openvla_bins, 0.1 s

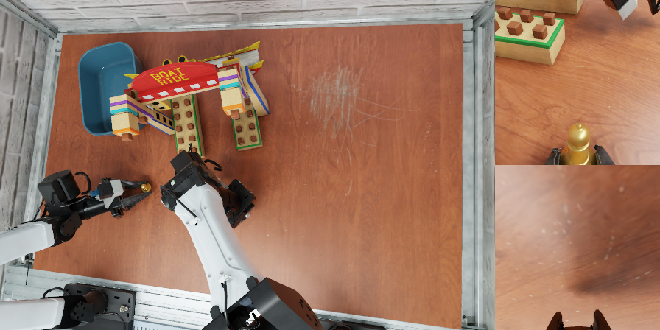R -5 113 669, 40 31 86, 66 -75 -3, 24. L -271 63 728, 90 -31 31, 38 91 -18, 23. Camera 696, -17 -10 -98

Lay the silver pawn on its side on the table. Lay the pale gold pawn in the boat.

128 128 128 128 128 128 0 128 128 128 128 128 128 0
